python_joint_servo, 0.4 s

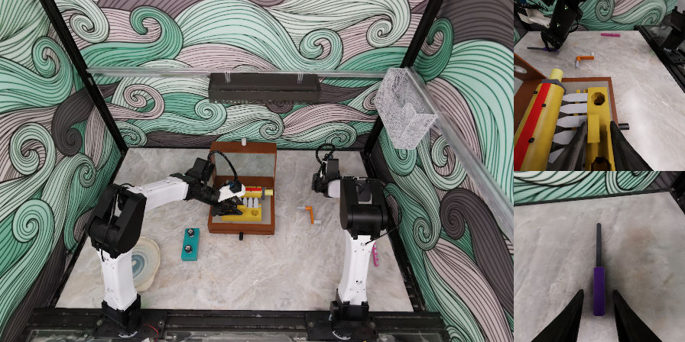R joints -1 124 73 5 5 5, 536 -334 25, 69 -10 -71, -15 -99 0, 38. L joints -24 113 74 -24 50 55, 341 3 113, -4 -83 -56, -100 5 0, 33. Camera -172 -52 900, 66 0 -75, 0 -100 1
right.servo_j([-0.021, 2.171, 1.276, 0.087, 0.083, 0.095])
right.gripper.move(0.038)
left.servo_j([-0.424, 1.966, 1.298, -0.411, 0.869, 0.953])
left.gripper.move(0.033)

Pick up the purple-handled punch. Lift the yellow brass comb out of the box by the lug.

right.servo_j([-0.022, 2.203, 1.260, 0.132, 0.082, 0.091])
left.servo_j([-0.438, 1.983, 1.298, -0.361, 0.830, 0.904])
